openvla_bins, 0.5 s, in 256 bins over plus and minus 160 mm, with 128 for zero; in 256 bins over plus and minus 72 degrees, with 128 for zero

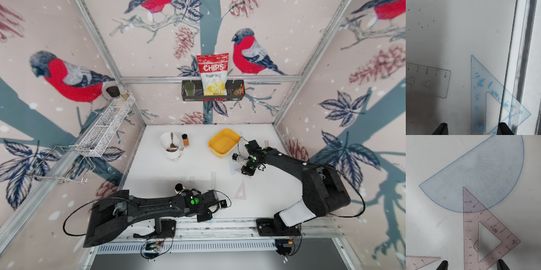R 262 221 792, -15 55 82, 54 -65 53, 40. L 30 392 654, 36 57 74, 13 75 -64, 39. Camera 798, -1 -65 -76

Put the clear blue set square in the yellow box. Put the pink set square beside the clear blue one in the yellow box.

128 143 142 125 129 127 113 128 143 143 128 127 131 111
